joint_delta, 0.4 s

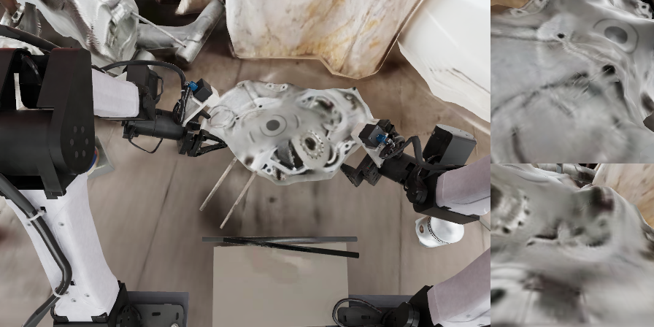R joints -16 117 27 45 -53 -55, 354 -191 86, 64 65 -41, 77 -58 28, 92. L joints 1 130 67 -21 62 60, 377 88 75, 7 -88 -48, -90 -26 34, 58. Camera 62 27 684, 37 0 -93, 1 -100 0

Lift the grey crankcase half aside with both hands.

R527500500518435523500 L482521505476582535499
